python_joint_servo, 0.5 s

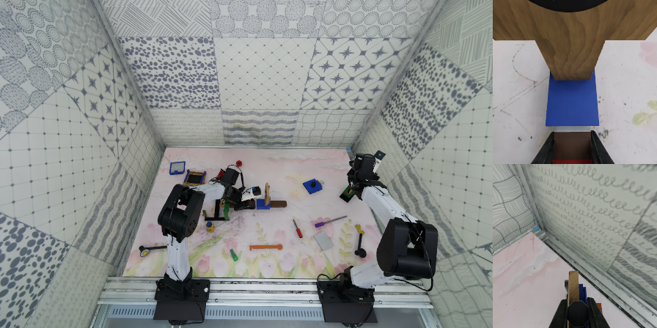R joints -9 90 62 -8 32 22, 425 -455 199, 60 -62 -50, -72 -69 -1, 17. L joints -23 115 69 -21 39 58, 348 40 39, 1 -72 -70, -100 -2 1, 30. Camera -95 65 906, 62 1 -78, 1 -100 0
right.servo_j([-0.158, 1.567, 1.076, -0.137, 0.559, 0.385])
right.gripper.move(0.017)
left.servo_j([-0.397, 2.003, 1.196, -0.361, 0.683, 1.004])
left.gripper.move(0.030)

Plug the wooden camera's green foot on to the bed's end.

right.servo_j([-0.159, 1.567, 1.074, -0.131, 0.559, 0.377])
right.gripper.move(0.000)
left.servo_j([-0.389, 2.001, 1.187, -0.342, 0.709, 1.002])
left.gripper.move(0.000)
